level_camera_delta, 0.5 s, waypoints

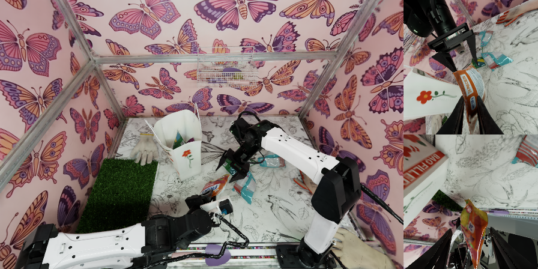R 83 623 309, -55 78 -30, 77 34 -55, 66. L 28 600 217, 49 41 77, 46 63 -63, 22. Camera 798, -1 77 64, 100 1 0

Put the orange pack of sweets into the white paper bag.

R563475545513496492499 L474403522493476481495
